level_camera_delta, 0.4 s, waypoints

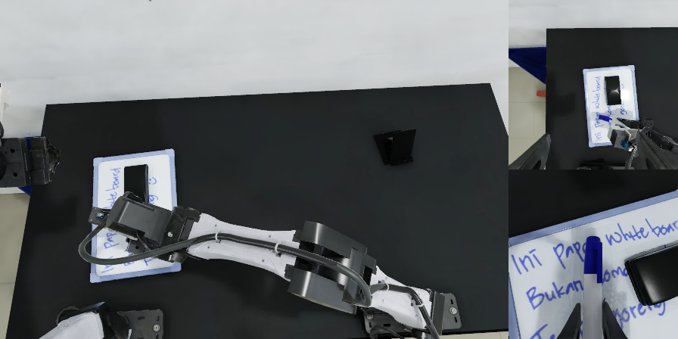R -259 759 132, -59 79 15, 21 -3 98, 18. L -351 494 198, -2 89 46, 100 0 5, 82. Camera 807, 0 94 34, 100 0 0

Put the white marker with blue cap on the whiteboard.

R489511490496491503487 L500500501500500501501
